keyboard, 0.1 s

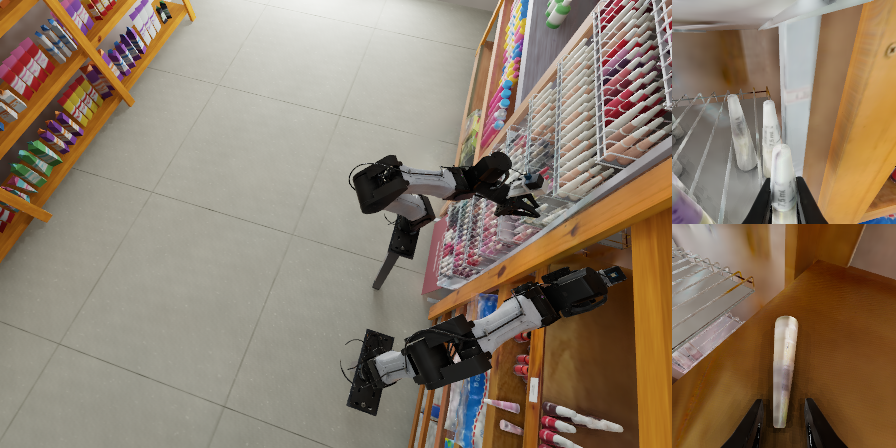R 599 790 169, 83 50 25, 30 -2 -95, 32. L 538 793 374, 88 13 -46, -47 1 -88, 18. Camera 1019, 0 92 39, 100 0 0

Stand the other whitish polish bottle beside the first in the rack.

R> f2 L> x18
